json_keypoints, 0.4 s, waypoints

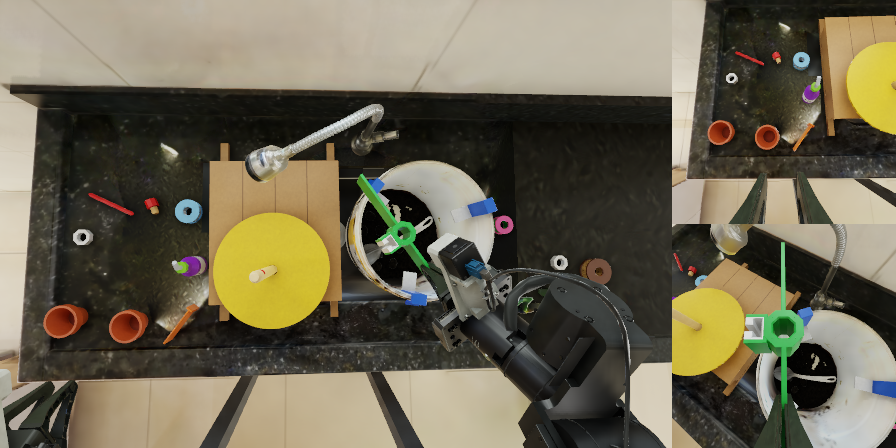R 431 -166 259, 55 39 -74, 57 -82 -1, 4. L 289 308 260, 57 0 -82, -1 -100 0, 25. Camera 459 -10 692, 8 -7 -99, -1 -100 6
{"right": {"points": [364.8, -213.2, 347.2, 424.1, -156.3, 259.0, 437.7, -175.9, 258.7]}, "left": {"points": [220.3, 307.6, 359.0, 288.5, 285.2, 260.2, 288.8, 330.0, 260.4]}}

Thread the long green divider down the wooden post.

{"right": {"points": [364.1, -156.1, 374.4, 410.5, -85.9, 288.2, 425.5, -99.0, 287.9]}, "left": {"points": [220.4, 307.5, 358.8, 288.7, 285.0, 260.2, 289.0, 329.6, 260.4]}}
